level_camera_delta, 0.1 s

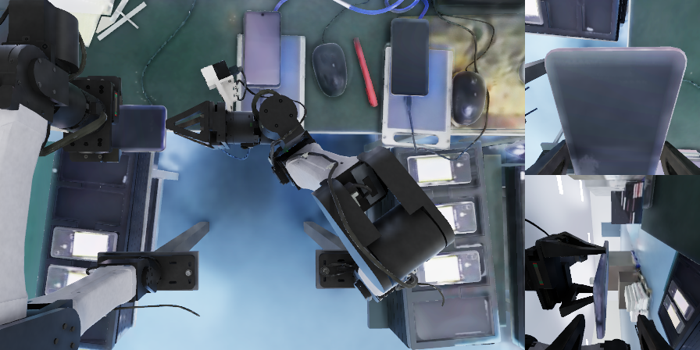R -137 574 104, -100 0 1, 0 100 -1, 50. L -237 552 99, 1 100 -1, 1 1 100, 80. Camera 705, 2 100 3, 100 -2 0

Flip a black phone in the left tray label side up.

R467487500499501499499 L500500500500500500487
